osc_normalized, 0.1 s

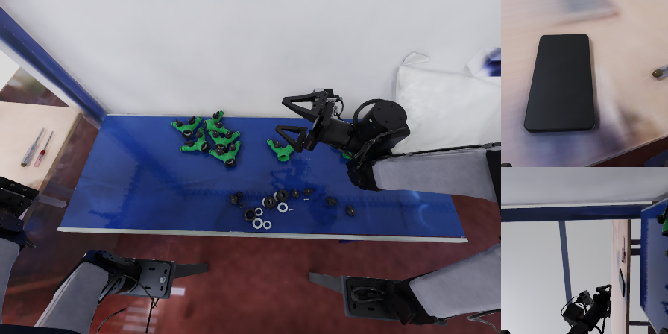R 356 -46 187, 31 95 6, -2 7 -100, 91. L 123 593 128, 28 82 -50, 95 -32 0, 91. Camera 58 -4 548, 42 6 -90, 7 -100 -4

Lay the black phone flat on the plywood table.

[0.000, 0.000, 0.000, 0.000, 0.000, 0.000, -1.00, -0.003, 0.000, -0.001, 0.000, 0.000, 0.000, -1.00]
